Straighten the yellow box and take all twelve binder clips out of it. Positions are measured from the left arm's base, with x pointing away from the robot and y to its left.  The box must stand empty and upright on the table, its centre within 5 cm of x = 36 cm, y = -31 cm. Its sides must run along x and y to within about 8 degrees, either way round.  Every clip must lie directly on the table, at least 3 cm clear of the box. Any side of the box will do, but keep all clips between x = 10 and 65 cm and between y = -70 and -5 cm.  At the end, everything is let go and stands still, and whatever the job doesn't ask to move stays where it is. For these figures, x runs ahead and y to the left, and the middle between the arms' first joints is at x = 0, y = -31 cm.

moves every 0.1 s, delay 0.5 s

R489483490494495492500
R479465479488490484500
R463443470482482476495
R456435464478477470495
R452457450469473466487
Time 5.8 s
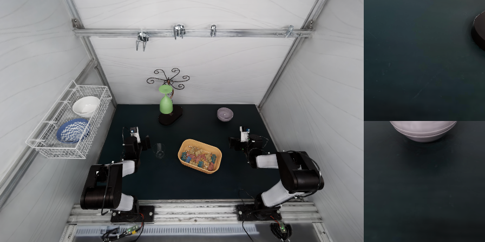C550 R587704387486547587599506512089 L437697382494542591599493510088

R453481436461472463489
R453498426459470463478
R453501425461468465483
R454503425464467469473
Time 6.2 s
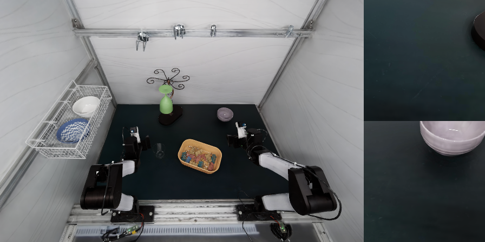C550 R579692384482552584598497522087 L437697382494542591599493510088

R455500428467467472481
R465499439473472478481
R473498449478476483490
R493501463484486488494
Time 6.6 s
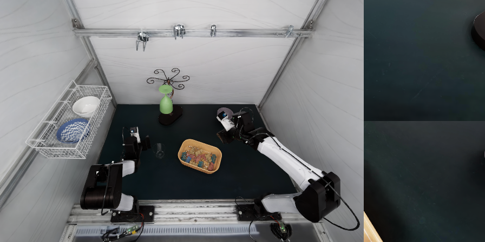C550 R553670373475575561578479559063 L437697382494542591599493510088

R504501475489492492500
R510502483492497495500
R507500489495498497500
R504499492496498498500
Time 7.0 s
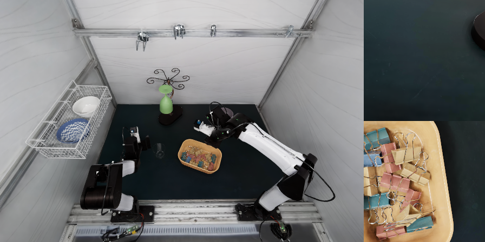C550 R532667356478593531548482586034 L437697382494542591599493510088

R503498493497498499500
R502499495497499499500
R501500497
hold
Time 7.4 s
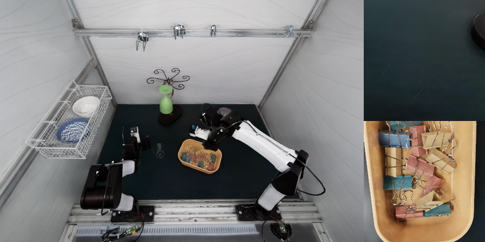C550 R531667351483596521540487591031 L437697382494542591599493510088

hold
hold
hold
hold
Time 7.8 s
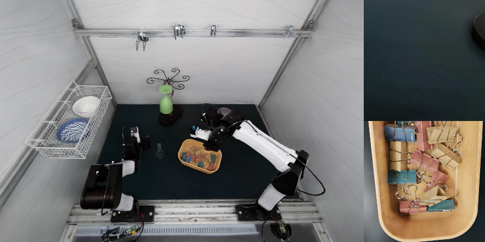C550 R532667349484597518538489592031 L437697382494542591599493510088

R490517497500500496500
R480534493499501492500
R471556486498502487500
R468572482498503484500
R473572486500505485500
R478565491502506487500
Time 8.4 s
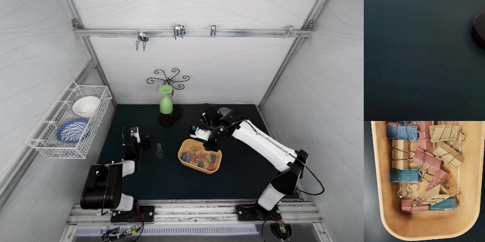C550 R532667348484597517538490592031 L437697382494542591599493510088

R487555500504507492500
R494551505505506495500
R501544507505505497500
R503538509505504499500
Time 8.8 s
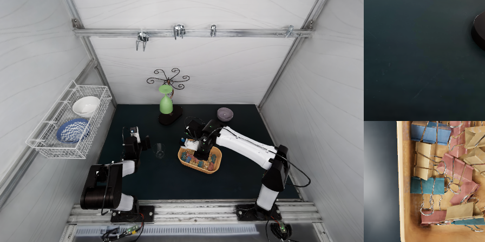C550 R522684342496599511533491594031 L437697382494542591599493510088

R503527508505503500500
R504520507504502500500
R504512505504502499500
R505509504503502499500
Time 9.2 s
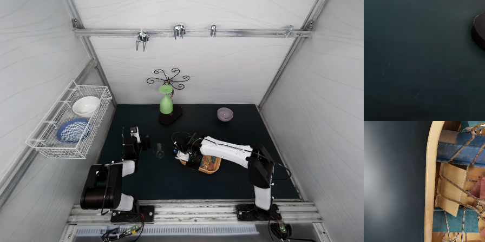C550 R517702339506599510534489593031 L437697382494542591599493510088

R507508503503502498495
R508508502502502497495
R508506502502502497495
R508505502502502497495
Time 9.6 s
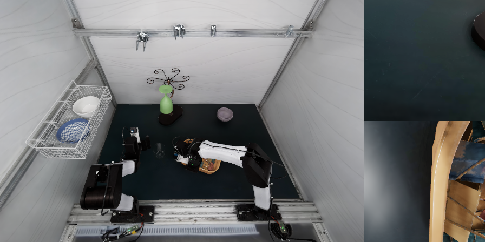C550 R517710340505599511535488593031 L437697382494542591599493510088

R508505502502502497495
R508505502502502497495
R507504502502502498495
R504503502501501499495
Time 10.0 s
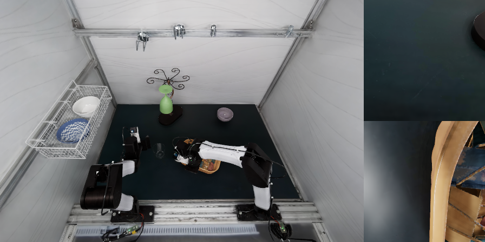C550 R517711340504599512535487593026 L437697382494542591599493510088

R502501502501501499495
R500499501500501500495
R500499501500500500495
R500499500500500500495
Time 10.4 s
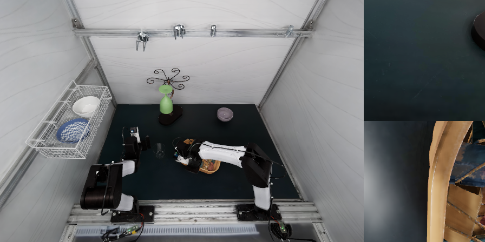C550 R518711340505599513535486592021 L437697382494542591599493510088

R500499500500500500495
R500499500500500500495
R499499499500500500495
hold
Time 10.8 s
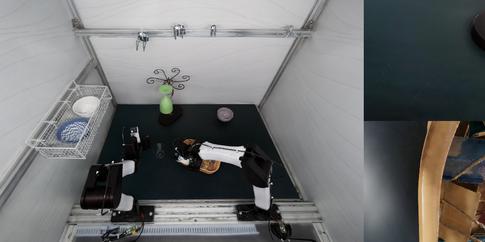C550 R519712340507599514536485592013 L437697382494542591599493510088

hold
R501496503501500499500
R502492507504500499497
R504485510506500498497
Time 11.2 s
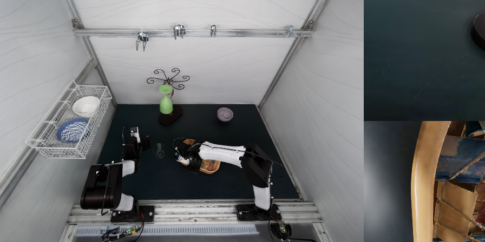C550 R519712341507599514537484592005 L437697382494542591599493510088

R505479514508500497497
R504474521508493497497
R502471529509487498497
R499474540509478500497
R497479545509471500497
R495485544509470500497
R491490541508470501497
R489497530508478502497
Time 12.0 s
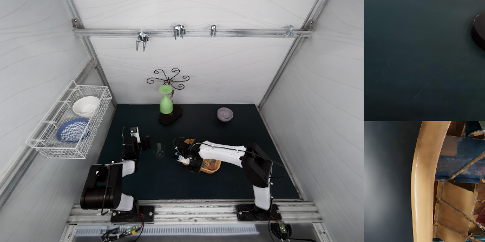C550 R520711341508599514535484592005 L437697382494542591599493510088

R488501522508485503497
R488501514507491504497
R490503509505495504497
R492503503501497503497
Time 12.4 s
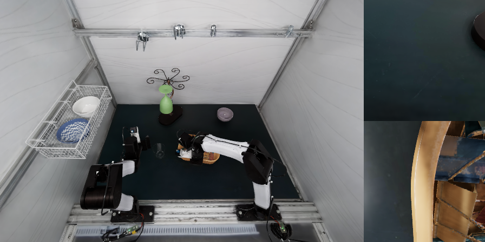C550 R522708350506599516517484597005 L437697382494542591599493510088

R492501499499498503497
R492501496498497503523
R492501494497498503523
R493500496498498503516
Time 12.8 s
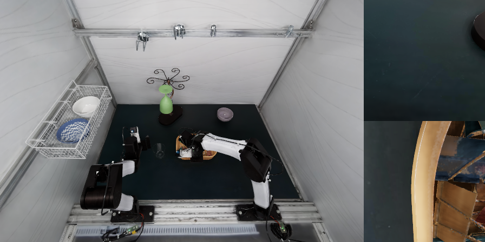C550 R521711354504598517501482598005 L437697382494542591599493510088

R494500496498498502500
R494500497498498502500
R494500497498498502500
R494500497498498502500
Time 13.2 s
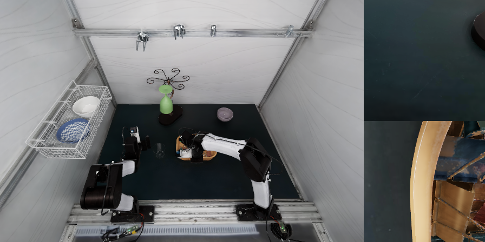C550 R521712354504599517501483599010 L437697382494542591599493510088

R494500497498498502500
R495500498
R496500498
R498501498
R499501499
hold
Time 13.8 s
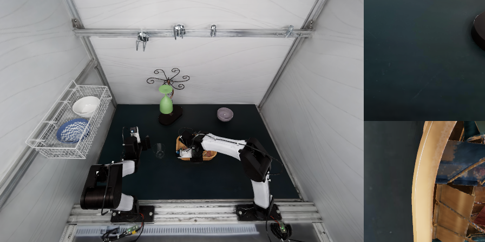C550 R520712354502599516501484599026 L437697382494542591599493510088

hold
hold
hold
hold
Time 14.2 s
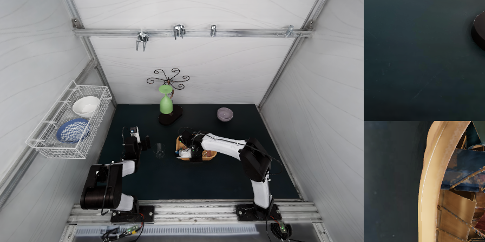C550 R519712354501599515500485599026 L437697382494542591599493510088

R502478496
R504456493
R506441496504516498500
R509433500508533498500
R513447504512550497500
R519466507514560496500
R524484508516566495500
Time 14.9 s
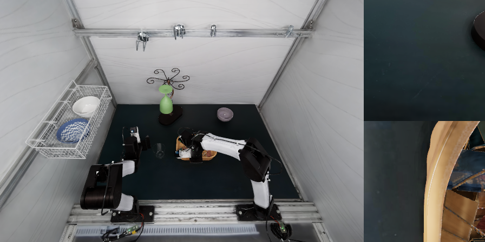C550 R519710353501599514499486599026 L437697382494542591599493510088

R525494510519568495500
R524496510522567497500
R522492511527566499500
R519489512526556500500
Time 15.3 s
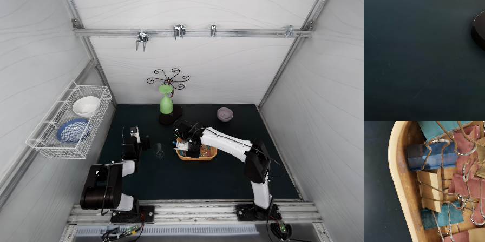C550 R516693354503598521526479594026 L437697382494542591599493510088

R517489512525547500500
R516491509518532499500
R515493506513520498500
R513494505509511497500
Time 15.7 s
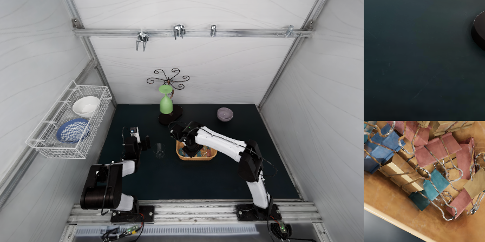C550 R519691356521594527574467559026 L437697382494542590599493510088

R510495505506506497500
R509495504505504496500
R509495504505503496500
R507496504504502497500
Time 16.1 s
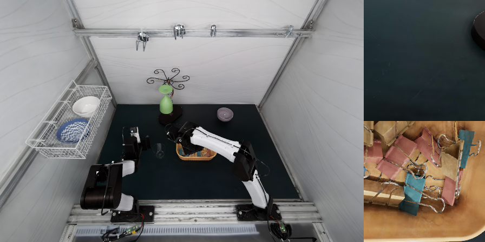C550 R521690358532589532591461518026 L437697382494542590599493510088

R505497503503501498500
R503498501
R502499500
hold
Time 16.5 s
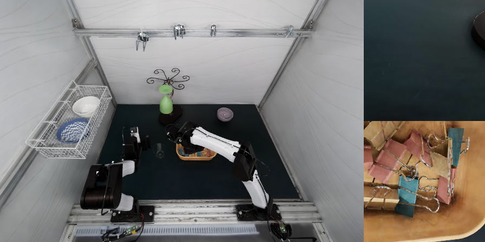C550 R522689359534588533591461511026 L437697382494542590599493510088

hold
hold
R507511507495500496500
R514521515492501492500
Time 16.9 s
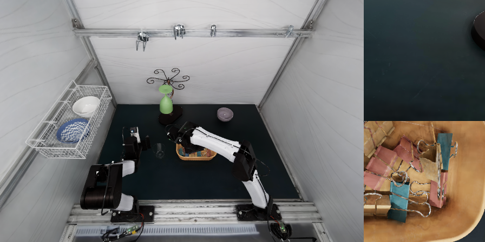C550 R524688360537586536591458508026 L437697382494542590599493510088

R521538521490501491500
R528550526490501491500
R526545519492500495500
R517537514496498499500
R505526509499497502500
R499516507501497503500
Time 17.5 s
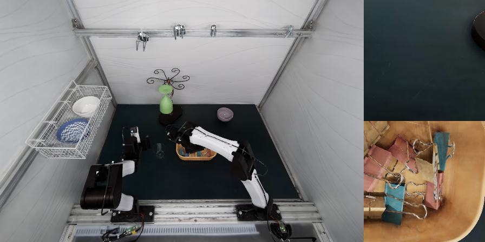C550 R526691361540585533589455508026 L437697382494542590599493510088

R496506507502498504500
R496501506502498504500
R498499505501499504495
R501497504501499504495
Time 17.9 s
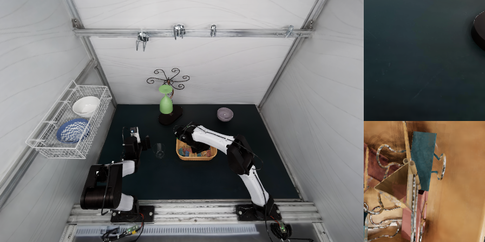C550 R537704366549584523584447510026 L437697382494542590599493510088

R501495503500499503495
R501494503500499503495
R500494503500500503495
R500494502500500503495
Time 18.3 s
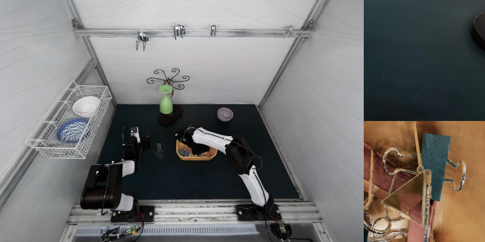C550 R537708367549584525584447511026 L437697382494542590599493510088

R500494502500500503495
R500494502500500503495
R499495502500500503495
R498495501500500503495
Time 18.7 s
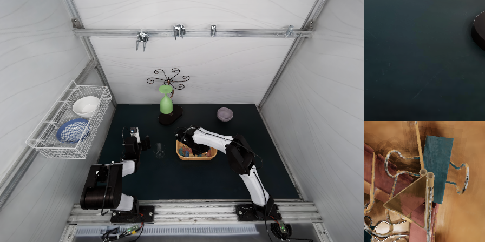C550 R537709367548584525585448512018 L437697382494542590599493510088

R498498500500500502495
R498500500500500502495
R498501500
hold
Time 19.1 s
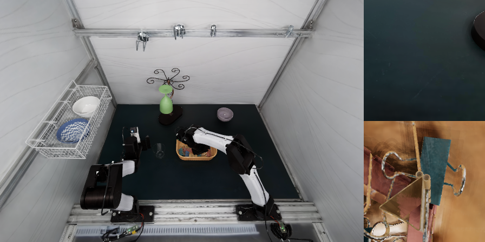C550 R537708367548584525585448512011 L437697382494542590599493510088

hold
hold
R500500500500500500508
R501485498501500500490
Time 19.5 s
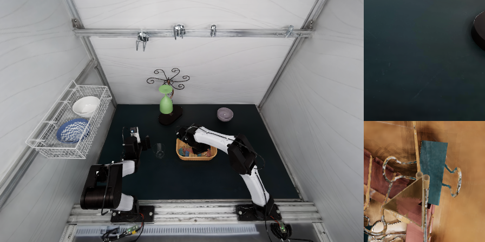C550 R537707367546585526586450512002 L437697382494542590599493510088

R503469496
R500442494504497503500
R497419493507495506500
R480431476504478506500
R465453459499462503500
R453484444496448496500
R446503444496443493500
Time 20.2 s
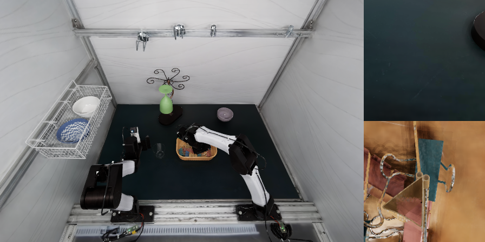C550 R537704367545585526586451512002 L437697382494542590599493510088

R444510448500442492500
R442506451504442493500
R439509452509443493500
R437513454513444493500
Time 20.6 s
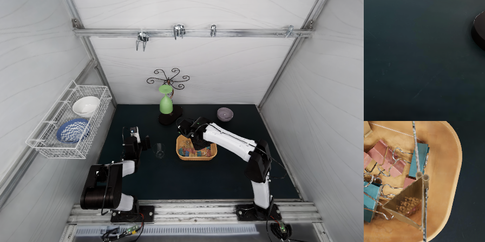C550 R531681360530587540586458528002 L437697382494542590599493510088

R449536470514458494500
R461554485512471496500
R474553499510485499500
R480546507508493502500
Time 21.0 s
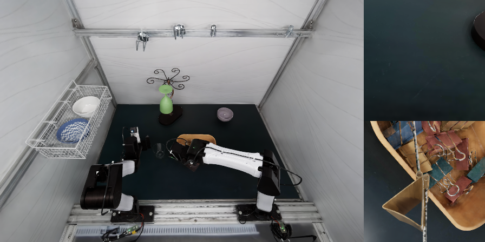C550 R515684339510587549551454573002 L437697382494542590599493510088

R483533506506497503500
R488525505505499503500
R491516504504499502516
R494513503504500501516
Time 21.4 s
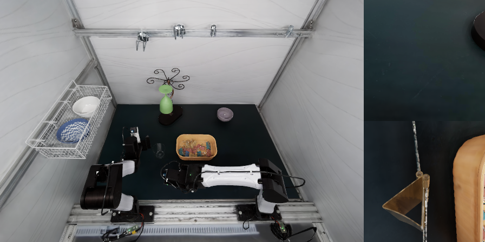C550 R505696326494583555511446583002 L437697382494542590599493510088

R496511503503500500512
R496509502
R497509502
R497509502
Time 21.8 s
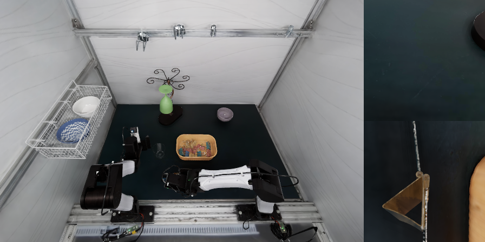C550 R503705327490582557509444582003 L437697382494542590599493510088

R498509502502500498500
R499509501
R499508500
R499504500
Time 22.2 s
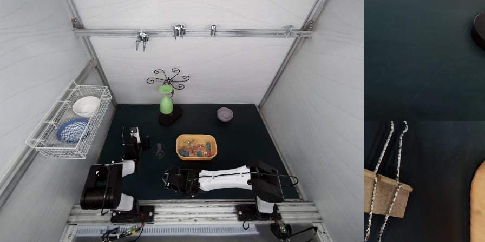C550 R502705327488581558510443582016 L437697382494542590599493510088

hold
hold
hold
hold
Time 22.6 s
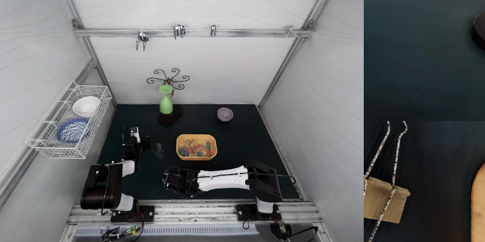C550 R502707328489580559510442581016 L437697382494542590599493510088

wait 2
R504482491
R507465483
R519455503494500500508
R529448529489502501508
R540462555482503500508
R544480566478501498500
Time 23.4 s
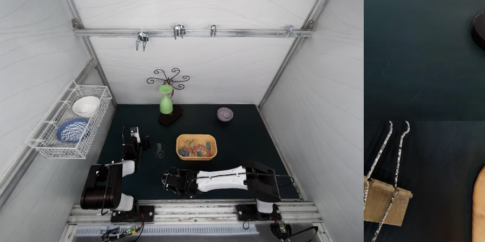C550 R501708328490580559509441581016 L437697382494542590599493510088

R545497559474496496506
R542503551472493496505
R539505549471491497507
R538508549470491498505
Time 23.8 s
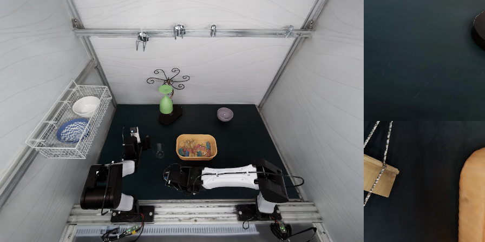C550 R506698331491583556509445583024 L437697382494542590599493510088

R539509545470491498506
R540508541470491498500
R533505527474492499500
R527504514477492500500
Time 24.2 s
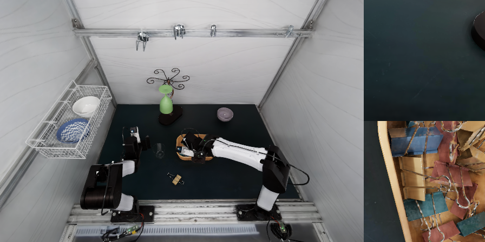C550 R523695356498593538514463592032 L437697382494542590599493510088

R516501494482493500500
R506498485486494501500
R500497481489496502500
R498497485492498503500
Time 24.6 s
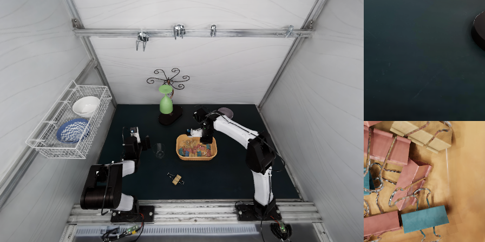C550 R535698377501598519513481597038 L437697382494542590599493510088

R497499488493499503500
R497499489494499503500
R498499492495500503500
R499499495497500502500
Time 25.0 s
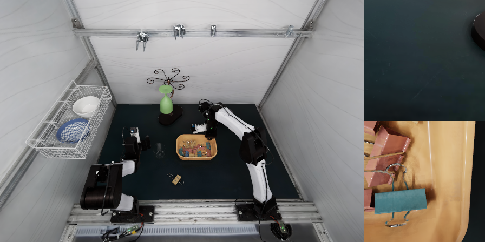C550 R543699384504600505508494600038 L437697382494542590599493510088

R499499498
hold
hold
hold
